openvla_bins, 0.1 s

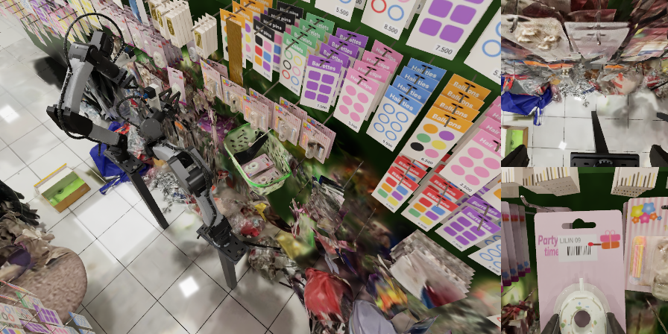R -279 -271 1134, 52 -82 24, 84 43 -33, 36. L -511 -358 1295, 28 16 95, 79 52 -33, 93. Camera 2002, 0 -54 -84

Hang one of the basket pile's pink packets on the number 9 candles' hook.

128 128 128 128 129 128 81 128 128 128 128 128 128 255
